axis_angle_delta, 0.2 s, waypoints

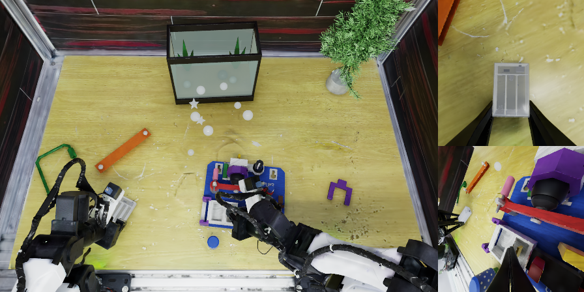R 183 -44 45, 44 63 -64, 32 -77 -55, 0. L 167 264 22, 41 -20 -89, -43 -90 1, 48. Camera 4 -5 857, 42 -1 -91, 0 -100 1

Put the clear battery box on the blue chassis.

right position: -1.1 -1.7 -2.2; rotation: -0.81 0.59 0.00 5.5
left position: 2.0 -3.4 2.8; rotation: 0.02 -0.14 -0.99 19.4; gripper: 3.7
